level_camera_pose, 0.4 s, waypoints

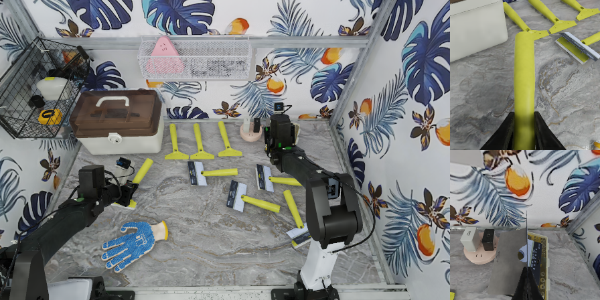R 205 696 673, 21 38 90, 97 -20 -14, 1. L -317 781 469, 30 66 69, 92 1 -40, 23. Camera 883, 0 78 63, 100 0 0
R551674418521538590597480486001 L421695367530566569592501460023

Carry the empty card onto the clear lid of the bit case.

R559683426538541583592478469000 L391706371521568570596499472000
